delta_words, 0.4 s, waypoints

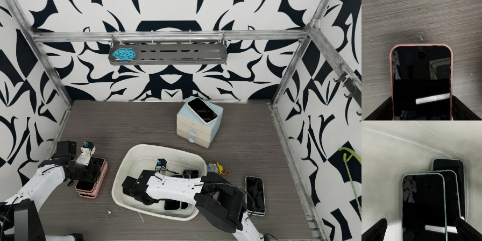R -40 846 327, 33 83 46, 94 -31 -11, 89. L -374 843 390, 6 93 37, 99 0 -16, 74. Camera 910, 0 78 62, 100 0 0

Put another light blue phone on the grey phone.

R right 10 down 31 near 4 tipnear 2 tipright 7 open 1 L up 1 tipaway 0 close 41
